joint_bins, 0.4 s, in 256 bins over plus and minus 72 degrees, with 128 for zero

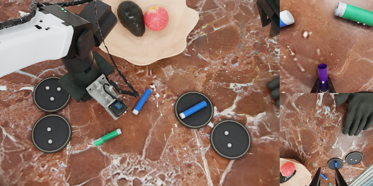R joints 10 108 101 -84 1 75, 345 -240 167, -1 -1 -100, -90 -43 1, 23. L joints -32 111 68 -49 8 105, 266 110 14, -10 -10 -99, -70 72 0, 13. Camera 4 2 718, 35 1 -94, 1 -100 -1

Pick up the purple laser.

130 121 115 134 128 130 65 128 125 131 120 131 127 19
